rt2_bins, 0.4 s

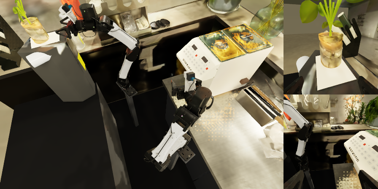R 110 -152 443, 41 91 -9, 91 -41 0, 94. L -222 463 593, -83 56 3, 56 83 -1, 94. Camera -306 -462 1058, 28 49 -82, 80 -60 -8

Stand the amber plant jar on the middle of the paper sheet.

0 128 128 128 128 128 128 0 129 128 129 129 129 128 1
